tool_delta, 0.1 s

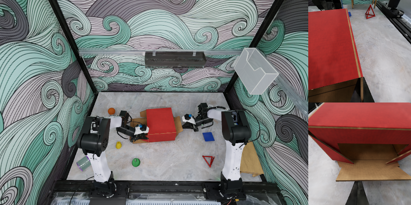R 200 836 492, -83 55 -4, -6 -2 100, 0. L -51 817 401, 84 52 -12, -13 -1 -99, 3. Camera 884, 0 76 65, 100 0 0

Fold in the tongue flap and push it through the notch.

R532495524502517501500 L499500500500499500497
